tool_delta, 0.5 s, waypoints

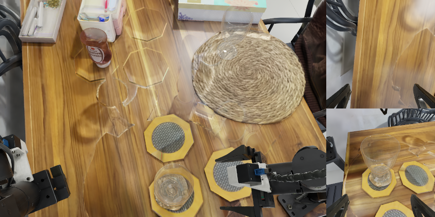R 127 553 70, -86 51 -2, -2 0 100, 93. L -260 564 64, -13 94 30, 93 1 38, 93. Camera 714, 0 92 40, 100 0 0

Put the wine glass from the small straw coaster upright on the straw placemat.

R512500570500499500501 L500500500500500500501
